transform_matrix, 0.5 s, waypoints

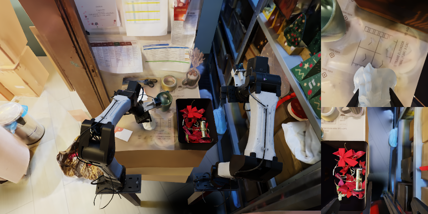R 277 -279 308, 46 -1 -89, 0 -100 1, 95. L 296 88 116, 11 -44 -89, -95 -30 3, 35. Camera -172 39 921, 55 -1 -83, -2 -100 0
right matrix: 0.887 0.001 0.461 0.277 0.005 -1.000 -0.008 -0.279 0.461 0.009 -0.887 0.308; gripper: 0.095
left matrix: 0.285 -0.953 0.106 0.296 -0.846 -0.302 -0.439 0.088 0.450 0.035 -0.892 0.116; gripper: 0.035

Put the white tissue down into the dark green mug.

right matrix: 0.887 0.001 0.462 0.277 0.005 -1.000 -0.008 -0.279 0.462 0.009 -0.887 0.308
left matrix: 0.602 -0.766 0.224 0.402 -0.701 -0.642 -0.311 0.036 0.382 0.030 -0.924 0.232; gripper: 0.022
